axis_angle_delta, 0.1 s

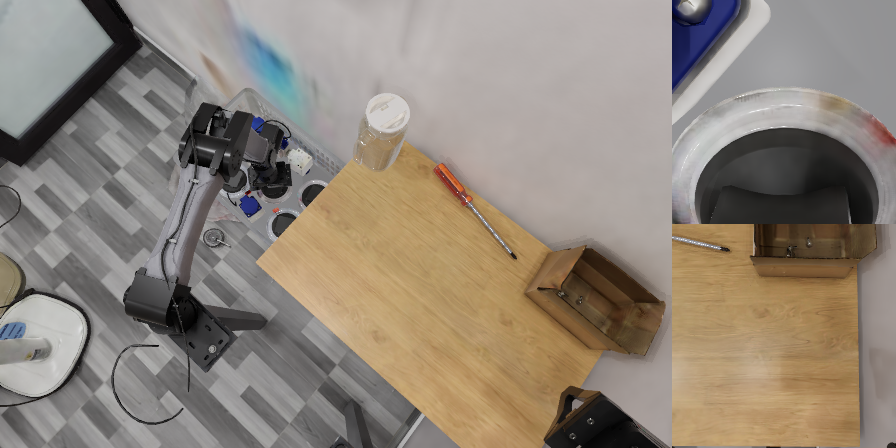R 279 -278 301, 47 1 -88, -1 -100 -1, 92. L 370 421 -352, 5 6 -100, 75 -67 0, 77. Camera 174 -1 715, 20 17 -96, 65 -76 0

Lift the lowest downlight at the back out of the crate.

right position: 0.0 0.0 0.0
left position: 0.0 0.0 -1.0; rotation: -0.24 0.71 -0.67 1.1; gripper: 7.6
